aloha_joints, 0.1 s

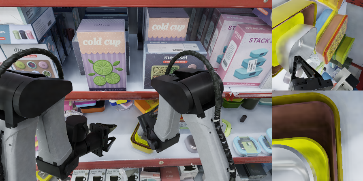R joints 28 133 41 35 25 50, 364 -115 74, 63 -14 -76, -42 -89 -19, 3. L joints -20 117 13 74 21 -95, 299 60 188, 65 -61 -46, 51 -10 85, 47. Camera -84 -9 757, 73 -3 -68, -2 -100 1
[-0.347, 2.035, 0.220, 1.300, 0.364, -1.652, 0.50, 0.488, 2.324, 0.718, 0.609, 0.436, 0.869, 0.03]

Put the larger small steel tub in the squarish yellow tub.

[-0.347, 2.036, 0.220, 1.300, 0.364, -1.652, 0.49, 0.484, 2.439, 0.762, 0.692, 0.408, 0.849, 0.00]
